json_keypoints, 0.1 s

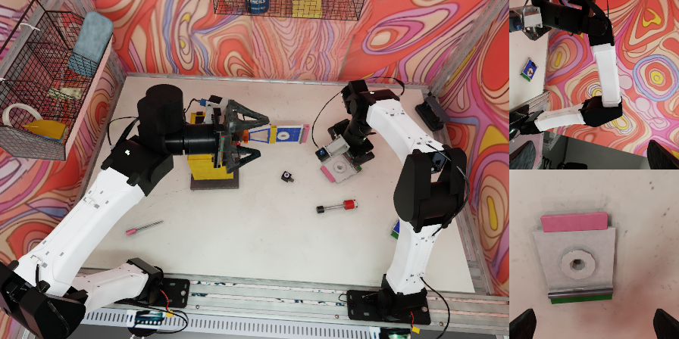R 412 -213 77, 8 0 -100, 85 52 7, 91. L 252 40 362, 22 -96 -18, 19 -14 97, 91. Camera -87 24 853, 48 3 -88, 6 -100 0
{"right": {"points": [401.7, -212.6, 196.4, 364.6, -241.6, 72.9, 458.9, -183.8, 80.8]}, "left": {"points": [225.9, 154.7, 383.8, 262.3, 31.7, 415.6, 241.2, 47.5, 308.0]}}

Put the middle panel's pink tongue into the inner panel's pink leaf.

{"right": {"points": [399.5, -213.4, 177.6, 352.4, -244.3, 58.0, 445.8, -184.0, 57.3]}, "left": {"points": [225.9, 154.7, 383.8, 262.4, 31.7, 415.8, 241.1, 47.6, 307.8]}}
